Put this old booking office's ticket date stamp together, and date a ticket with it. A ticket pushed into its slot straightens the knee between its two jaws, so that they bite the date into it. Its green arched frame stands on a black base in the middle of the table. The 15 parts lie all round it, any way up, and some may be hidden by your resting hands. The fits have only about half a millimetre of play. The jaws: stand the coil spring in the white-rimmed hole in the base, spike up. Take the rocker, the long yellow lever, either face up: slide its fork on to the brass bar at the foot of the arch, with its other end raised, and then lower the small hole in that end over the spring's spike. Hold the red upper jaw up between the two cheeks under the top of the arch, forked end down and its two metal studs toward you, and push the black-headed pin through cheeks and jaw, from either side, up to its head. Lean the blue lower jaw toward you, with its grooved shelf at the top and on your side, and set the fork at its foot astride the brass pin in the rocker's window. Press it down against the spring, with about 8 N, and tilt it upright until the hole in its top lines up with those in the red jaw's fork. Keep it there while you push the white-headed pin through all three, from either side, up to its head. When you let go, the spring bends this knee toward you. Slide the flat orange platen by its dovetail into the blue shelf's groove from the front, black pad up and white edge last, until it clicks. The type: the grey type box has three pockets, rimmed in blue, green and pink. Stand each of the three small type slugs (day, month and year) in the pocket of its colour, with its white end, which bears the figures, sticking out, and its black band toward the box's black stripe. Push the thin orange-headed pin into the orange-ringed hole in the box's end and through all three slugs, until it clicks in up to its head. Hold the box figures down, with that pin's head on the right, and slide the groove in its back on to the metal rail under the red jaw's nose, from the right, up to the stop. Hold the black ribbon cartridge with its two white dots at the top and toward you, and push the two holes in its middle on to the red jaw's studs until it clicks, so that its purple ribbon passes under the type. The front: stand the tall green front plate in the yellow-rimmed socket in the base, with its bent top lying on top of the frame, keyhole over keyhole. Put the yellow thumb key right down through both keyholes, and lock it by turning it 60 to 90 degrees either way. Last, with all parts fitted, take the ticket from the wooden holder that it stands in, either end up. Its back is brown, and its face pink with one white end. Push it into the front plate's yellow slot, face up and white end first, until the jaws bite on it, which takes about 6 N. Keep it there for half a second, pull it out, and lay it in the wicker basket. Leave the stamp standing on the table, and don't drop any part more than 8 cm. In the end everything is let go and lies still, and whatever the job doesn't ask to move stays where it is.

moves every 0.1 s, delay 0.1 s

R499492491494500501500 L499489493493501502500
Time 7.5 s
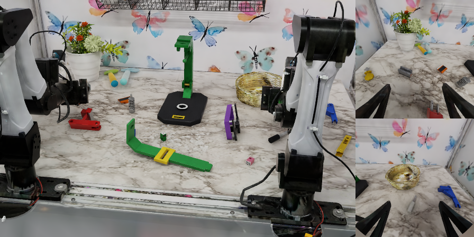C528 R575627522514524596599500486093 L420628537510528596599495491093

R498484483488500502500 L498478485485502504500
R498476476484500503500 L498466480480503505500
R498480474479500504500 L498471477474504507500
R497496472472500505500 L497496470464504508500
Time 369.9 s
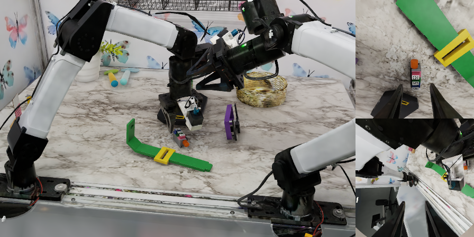C528 R506591464415549520553582521038 L500641497500600500407500462048

L502499493
L501499494
L500499496
L499499497
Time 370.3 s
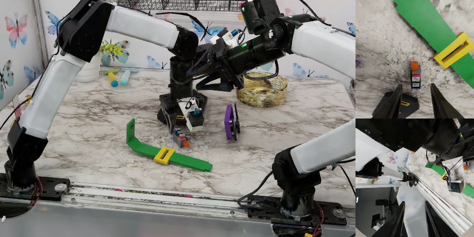C528 R506591464415549520553582521038 L501641496500600500407500463049

L499499497
L499499497
L499499497
L499499498
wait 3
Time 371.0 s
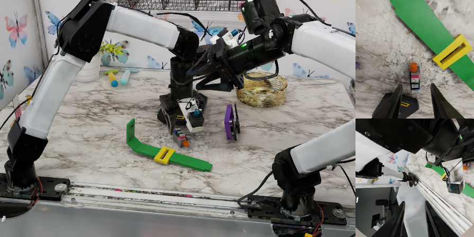C528 R506591464415549520553582521038 L501641495499600499407499464049

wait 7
L501503501
L501507501
L501511501
L501515501
L500518500
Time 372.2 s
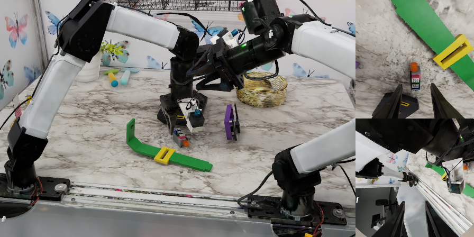C528 R506591464415549520553582521038 L501642496500600500407500463049

L499519499
L499518500
L499519500
L499520500
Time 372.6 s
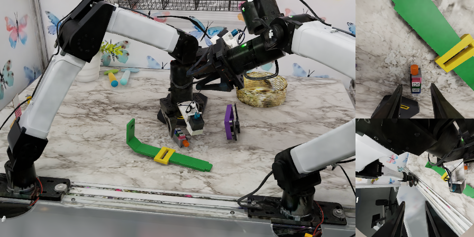C528 R506591464415549520553582521038 L501644496501600500407501463049

L499519499
L498519499
L498519499
L497517499
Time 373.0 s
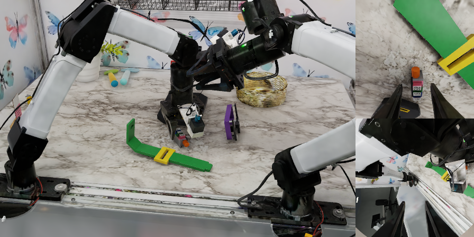C528 R506591464415549520553582521038 L502646496501600501407501463049

L497516499
L498514499
L497513498
L497513498
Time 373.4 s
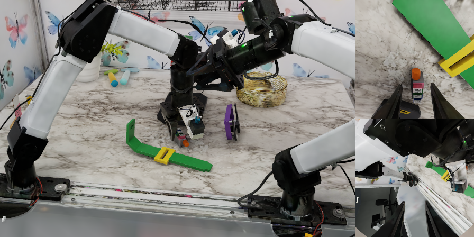C528 R506591464415549520553582521038 L502646496501600501407502463049

L497513498
L497511499
L498507499
L500502500
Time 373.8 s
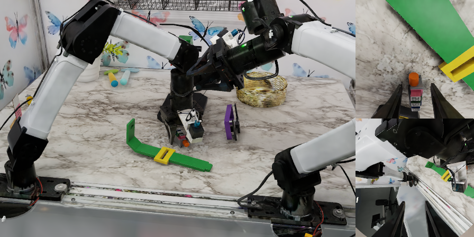C528 R506591464415549520553582521038 L501649496499600500407499463049

hold
hold
hold
L500499500501500499461
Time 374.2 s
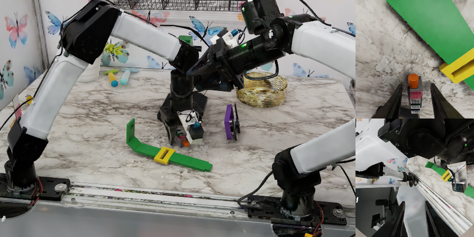C528 R506591464415549520553582521038 L501650496499600500407499463049

L500499500501500499461
L500499500501500500480
L500499500501500500491
L500499500500500500490
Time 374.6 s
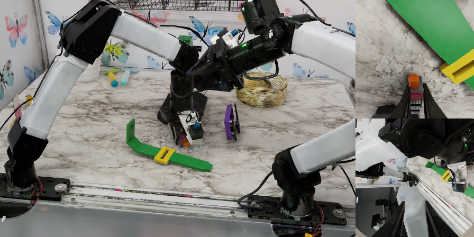C528 R506591464415549520553582521038 L501650496499600500407500463021

L500499500500500500490
L500495500
L500492500
L500483499
L500475499
L500470500
L503467501
L502472501
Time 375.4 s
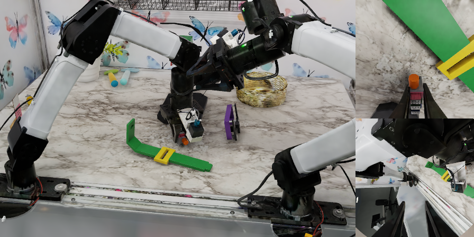C528 R506591464415549520553582521038 L500648495498600500407498463021

L501477500
L501481500
L502482501501500497490
L503482501502500496490
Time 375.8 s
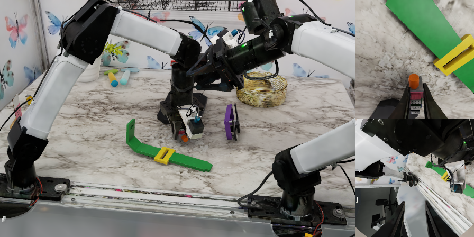C528 R506591464415549520553582521038 L500646495497600499407497463021

L503481501502500496490
L503484501501500497490
L502490501
L501497500
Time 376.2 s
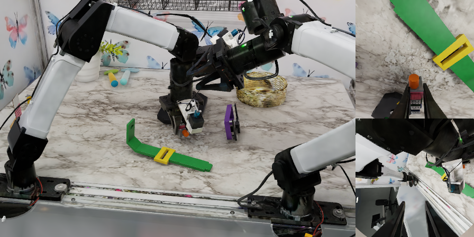C528 R506591464415549520553582521038 L501641496500600501407500463021

hold
L500502500
L500503500
L500502500
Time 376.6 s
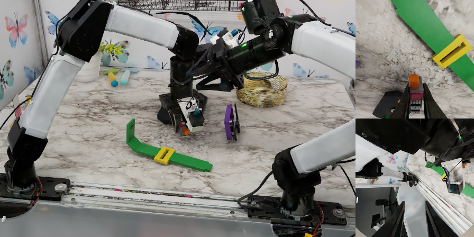C528 R506591464415549520553582521038 L501641496500600501407500463021

L501502500
L501502500
L501502500
L501502500
L501502500
L500499501503499497490
L500497501506498494490
L499491502511497490490
L500483504516495486490
L503476508520494482490
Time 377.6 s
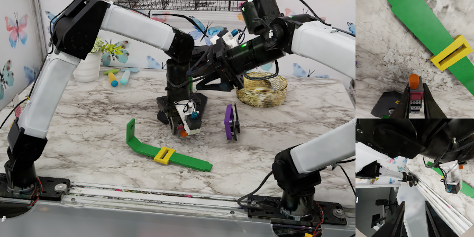C528 R506591464415549520553582521038 L499641495503600504408504462021

L505475511522493480490
L505478513522492480490
L506480514522491480490
L506480515522491480490
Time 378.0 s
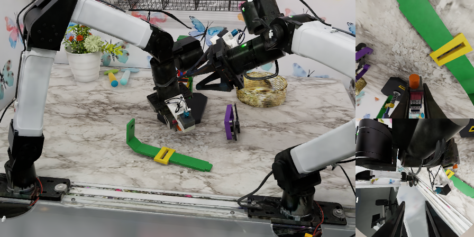C528 R506591464415549520553582521038 L497635494517596521412525460021

L506478516523491479490
L506476516523491478490
L506474516524490478490
R500499503497502498500 L507474517524490477490
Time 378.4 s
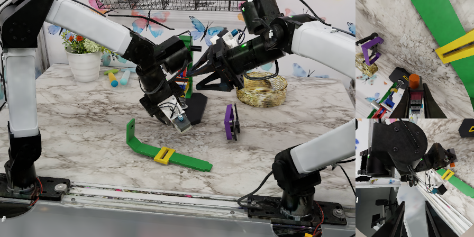C528 R506591464415549520553582521038 L495632495529587539419544462021

R500498506493503495500 L507473517523490477490
R500496513488507492500 L507474518523489476490
R501492519486510490500 L507472518524489476490
R501495523484512489515 L508472518524489475490
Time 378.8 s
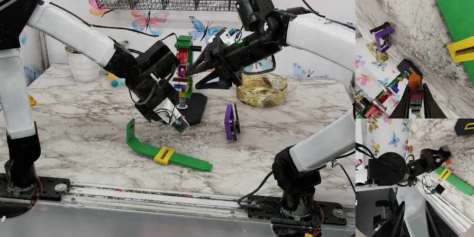C528 R506591467418555519557581514038 L495630497539574555429562468021

R501499525482514488515 L508471518524489474490
R500506527481514487520 L508471518522490475490
R500509528481515487513 L508471516520491477490
R499511528482515487519 L507472515516493481490
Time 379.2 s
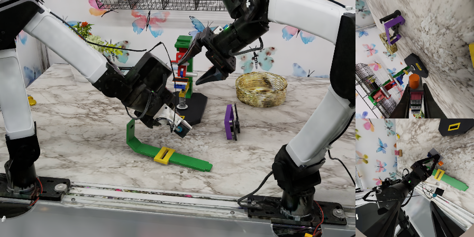C528 R504592476428568516568573494061 L495629499545557569441577476021

R499514529482515487513 L506476514513494484490
R497517529481515487518 L503483511509495489490
R497520529481515487511 L501488508507495492490
R497522527481515487506 L499491507505496494490
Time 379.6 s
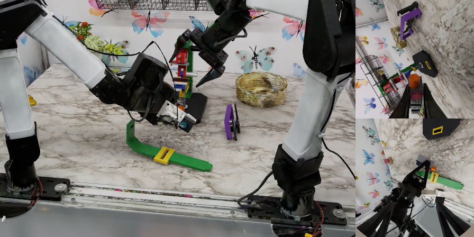C528 R502597487439579512574561473085 L497624501549545575450585482021

R497523523481514487500 L498493506504496495490
R500516513486511490500 L498495505504496495490
R500515509487511490500 L498495505504496496490
R501513506488510491500 L498496504503497496490
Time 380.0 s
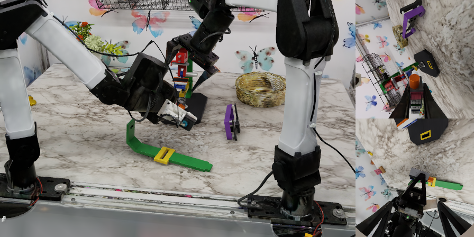C528 R499604496449586505577548457088 L497623502548543576452586483021

R499513508488510491500 L500495503502498496490
R501513505489508492500 L501495501502499497490
R503511502490508493500 L501496501
R503508500491507494500
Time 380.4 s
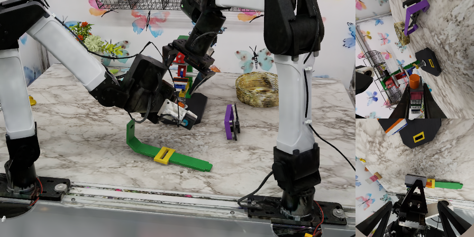C528 R498609499455589501576538448088 L497622503548539578455588484021

R502507500492507494500
R501508500492506494500 L500502499
R501509499493505495500 L500502499
R502509499494505495500 L500502499
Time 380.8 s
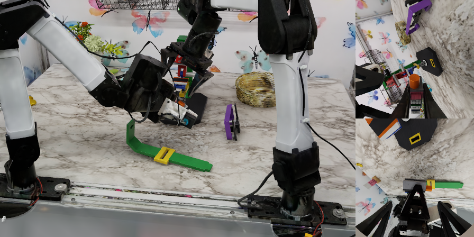C528 R497611501458591498575534444088 L497622503548539579455588484021

R502508498494504496500
R502505498495504496500
R503503498496503497500
R503501497497503497500
